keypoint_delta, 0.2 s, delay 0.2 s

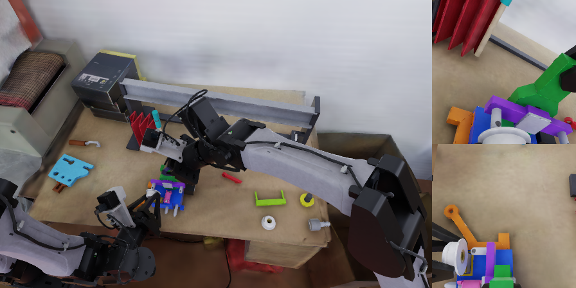R -118 556 324, -70 70 10, 13 -1 99, 14. L -160 609 272, 25 16 96, 85 -50 -14, 29. Camera 673, 0 81 58, 100 0 0

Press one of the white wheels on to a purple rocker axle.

R506521494512510507509511480 L495504504490507501512492497
